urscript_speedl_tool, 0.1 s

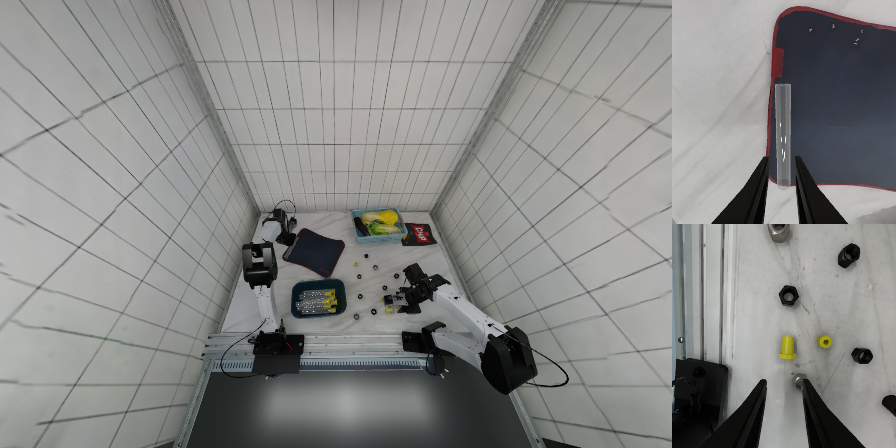R 266 863 258, -33 94 -4, -10 1 100, 37. L -257 861 593, 8 96 26, 95 1 -33, 24. Camera 923, 0 76 64, 100 0 0

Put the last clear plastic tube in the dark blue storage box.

speedl(in_tool([0.006, 0.016, 0.065, -0.04, 0.02, 0.05]), a=5) # right
rq_move(152) # right
speedl(in_tool([0.000, 0.006, 0.077, -0.02, -0.02, 0.02]), a=5) # left
rq_move(190) # left
